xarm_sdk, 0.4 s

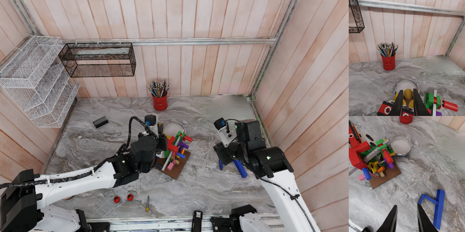R 234 -229 241, 59 32 -74, 49 -87 1, 26. L 315 -5 268, 95 -27 -17, -26 -96 9, 13. Camera -115 -55 858, 63 -1 -77, -3 -100 -1
right.set_servo_cartesian([233.5, -228.7, 240.8, 179.1, -41.9, 29.6])
right.set_gripper_position(205)
left.set_servo_cartesian([314.6, -4.8, 267.5, 153.4, -78.9, 10.9])
left.set_gripper_position(100)

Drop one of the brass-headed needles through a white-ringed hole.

right.set_servo_cartesian([233.5, -228.7, 240.6, 179.2, -41.8, 29.6])
right.set_gripper_position(209)
left.set_servo_cartesian([309.9, -4.3, 249.1, 174.8, -75.4, -11.1])
left.set_gripper_position(0)
